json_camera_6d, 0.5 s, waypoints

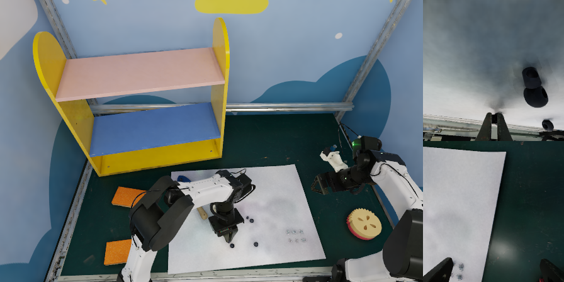R 394 155 863, -27 39 88, 94 -10 33, 92. L 55 325 836, 11 88 46, 93 -25 26, 7. Camera 875, 2 -64 -77
{"right": {"position": [0.394, 0.155, 0.863], "rotation": [-0.214, -0.917, 0.337, 0.938, -0.097, 0.333], "gripper": 0.092}, "left": {"position": [0.055, 0.325, 0.836], "rotation": [-0.350, -0.404, 0.845, 0.931, -0.253, 0.264], "gripper": 0.007}}

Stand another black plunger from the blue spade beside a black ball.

{"right": {"position": [0.394, 0.155, 0.862], "rotation": [-0.215, -0.917, 0.336, 0.937, -0.098, 0.334], "gripper": 0.092}, "left": {"position": [0.060, 0.325, 0.841], "rotation": [-0.345, -0.413, 0.843, 0.930, -0.269, 0.250], "gripper": 0.004}}
